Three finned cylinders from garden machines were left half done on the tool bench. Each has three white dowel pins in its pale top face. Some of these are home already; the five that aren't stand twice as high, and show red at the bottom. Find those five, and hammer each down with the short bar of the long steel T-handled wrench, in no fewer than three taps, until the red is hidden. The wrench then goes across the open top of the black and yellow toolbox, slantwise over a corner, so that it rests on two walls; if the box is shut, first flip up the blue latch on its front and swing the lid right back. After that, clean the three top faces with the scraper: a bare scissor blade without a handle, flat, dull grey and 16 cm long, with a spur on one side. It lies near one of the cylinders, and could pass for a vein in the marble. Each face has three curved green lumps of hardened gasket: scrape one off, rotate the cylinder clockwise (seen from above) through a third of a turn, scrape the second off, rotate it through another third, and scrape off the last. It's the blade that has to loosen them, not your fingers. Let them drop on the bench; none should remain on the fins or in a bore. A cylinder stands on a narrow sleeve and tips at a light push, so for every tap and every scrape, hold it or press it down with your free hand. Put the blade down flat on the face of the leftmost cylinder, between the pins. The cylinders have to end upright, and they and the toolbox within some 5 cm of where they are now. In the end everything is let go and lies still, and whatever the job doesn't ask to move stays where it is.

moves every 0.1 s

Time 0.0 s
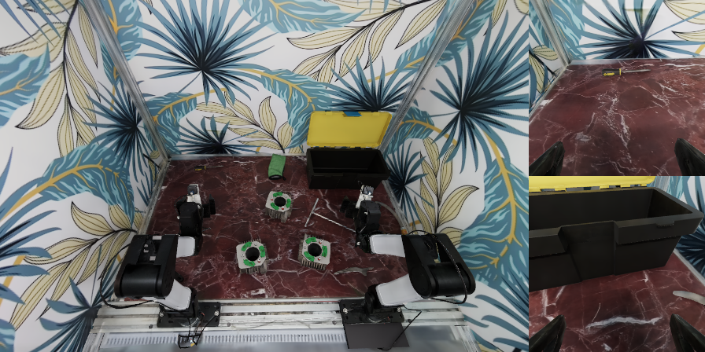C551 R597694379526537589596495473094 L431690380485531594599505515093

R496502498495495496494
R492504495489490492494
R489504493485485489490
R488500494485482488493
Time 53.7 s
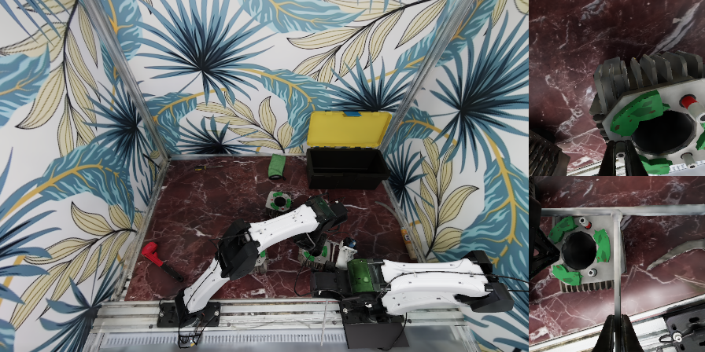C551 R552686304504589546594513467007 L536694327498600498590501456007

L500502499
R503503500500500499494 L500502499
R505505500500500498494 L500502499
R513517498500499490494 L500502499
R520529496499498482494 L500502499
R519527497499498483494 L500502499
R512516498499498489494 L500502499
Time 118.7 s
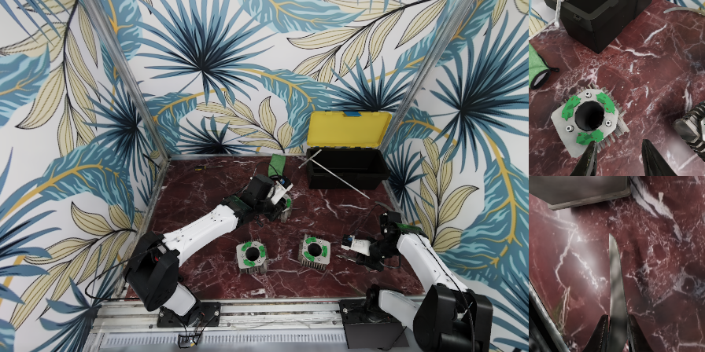C551 R586706319475597505540505591018 L515672360559567546563498422037

R510494512497531491500
R510493515499531491500
R511493516501532492500
R511493517502532492500
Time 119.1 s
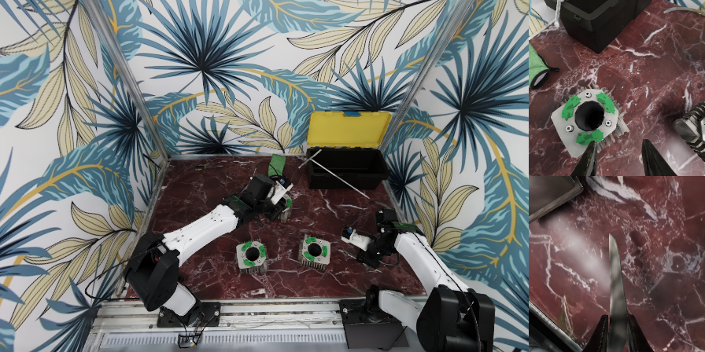C551 R587706320483598506561506579018 L515672360559567546563498422037

R510494517504532492500
R510493518505531492500
R511493519506531493500
R511493519507532494500
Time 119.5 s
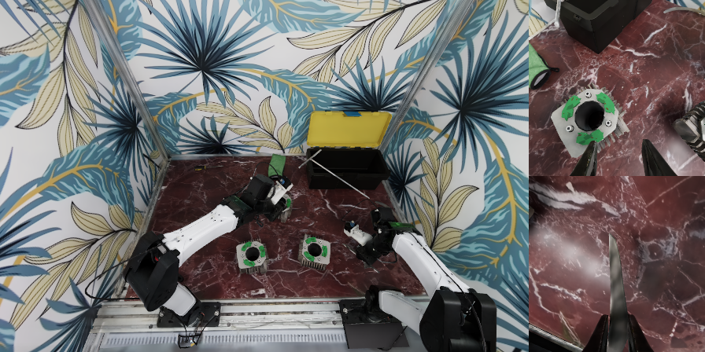C551 R589706323493599510583500555018 L515672360559567546563498422037

R511493519508532494500
R510494519509531494500
R510494519510531495500
R511495519510531496500
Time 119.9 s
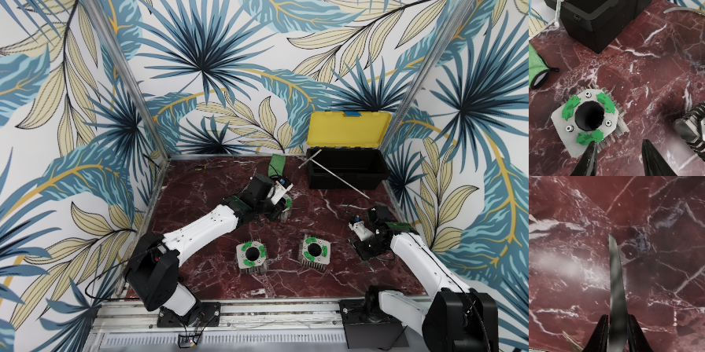C551 R590706326501599515595494530018 L515672360559567546563498422037

R511496517511531496500
R511497516511531497500
R510498515512531497500
R510498515512531498500
